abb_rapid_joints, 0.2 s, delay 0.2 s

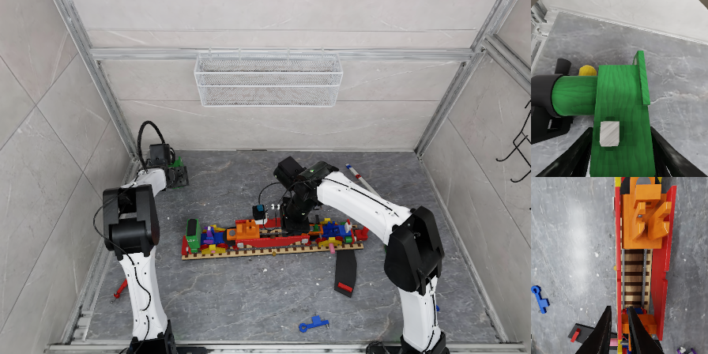R joints 40 118 104 -67 -13 -54, 309 1 133, -3 27 -96, 100 7 -1, 21. L joints 8 130 94 -17 1 -5, 568 382 46, 60 6 -80, 19 -98 6, 64. Camera -120 65 888, 64 -1 -77, 0 -100 1
T_ROB_R: MoveAbsJ [39.8,118.1,103.8,-67.2,-13.1,-53.6], vmax, fine, tool0;
T_ROB_R: g_MoveTo 20.5;
T_ROB_L: MoveAbsJ [8.1,129.9,94.0,-17.2,0.8,-4.6], vmax, fine, tool0;
T_ROB_L: g_MoveTo 63.7;

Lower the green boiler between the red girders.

T_ROB_R: g_MoveTo 21.1;
T_ROB_L: MoveAbsJ [8.2,130.2,94.4,-17.8,0.8,-4.6], vmax, fine, tool0;
T_ROB_L: g_MoveTo 38.8;
